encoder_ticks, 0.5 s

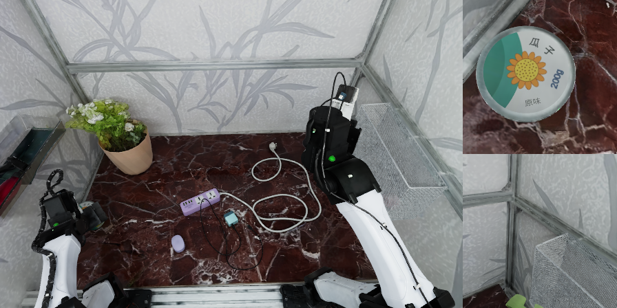R joints 23 65 89 -36 60 3, 302 -338 492, 78 -62 -10, -61 -78 12, 23. L joints 30 52 34 -33 -1 -7, 227 435 135, 55 33 -77, 57 -82 6, 91. Camera -151 -55 896, 65 0 -76, -2 -100 -1
2315,2793,3056,1642,2734,2087,23,2385,2637,2435,1673,2037,1966,91

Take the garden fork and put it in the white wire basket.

2285,2822,3127,1589,2780,2168,0,2390,2631,2422,1676,2011,2004,92
